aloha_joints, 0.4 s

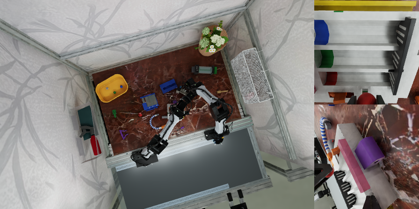R joints 15 127 83 -62 -49 -20, 304 -94 39, -36 69 -63, 28 -56 -78, 0. L joints -52 120 92 -63 -1 51, 246 0 58, 0 3 -100, -98 22 0, 21. Camera 285 116 1378, 5 -1 -100, -27 -96 0
[-0.902, 2.090, 1.607, -1.104, -0.016, 0.892, 0.22, 0.256, 2.211, 1.454, -1.082, -0.859, -0.345, 0.00]

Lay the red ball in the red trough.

[-0.906, 2.123, 1.656, -1.104, 0.004, 0.900, 0.17, 0.259, 2.212, 1.460, -1.076, -0.843, -0.345, 0.00]
